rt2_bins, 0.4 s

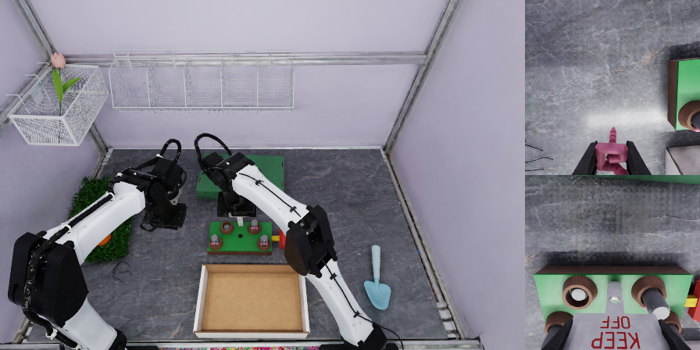R 366 10 99, 14 -3 -99, -2 -100 2, 65. L 327 196 113, 21 -1 -98, -13 -99 -1, 23. Camera -128 -54 864, 65 -1 -76, -1 -100 0

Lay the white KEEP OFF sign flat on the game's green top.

0 128 126 146 128 113 128 86 128 128 128 128 128 128 221
